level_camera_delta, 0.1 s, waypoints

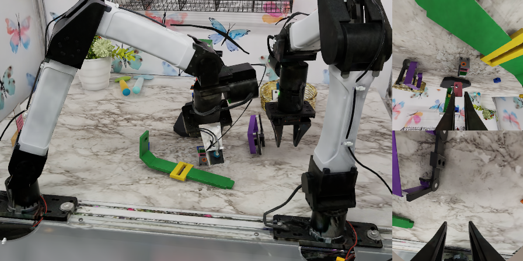R 211 546 946, 0 100 1, 100 0 9, 38. L 23 532 948, 0 85 52, -98 10 -16, 13. Camera 617, 0 48 88, 100 0 0

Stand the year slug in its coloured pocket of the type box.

R500500500500499500500 L494513500496506511487
